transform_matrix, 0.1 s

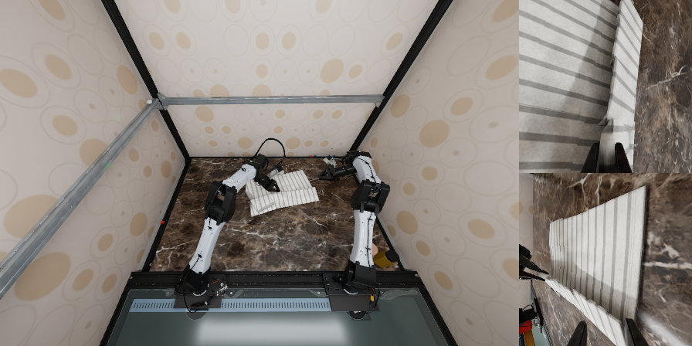R 502 -298 87, 12 79 -60, 20 -61 -77, 31. L 426 -39 73, -12 -72 -68, -79 -34 50, 12. Camera -57 63 797, 64 0 -77, -1 -100 0
right matrix: 0.973 0.197 0.119 0.502 0.027 -0.611 0.791 -0.298 0.229 -0.767 -0.600 0.087; gripper: 0.031
left matrix: 0.597 -0.793 -0.122 0.426 -0.602 -0.342 -0.722 -0.039 0.531 0.504 -0.681 0.073; gripper: 0.012

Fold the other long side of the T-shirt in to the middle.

right matrix: 0.973 0.197 0.120 0.502 0.027 -0.611 0.791 -0.298 0.229 -0.766 -0.600 0.087; gripper: 0.032
left matrix: 0.617 -0.771 -0.156 0.439 -0.536 -0.267 -0.801 -0.046 0.576 0.578 -0.578 0.074; gripper: 0.000
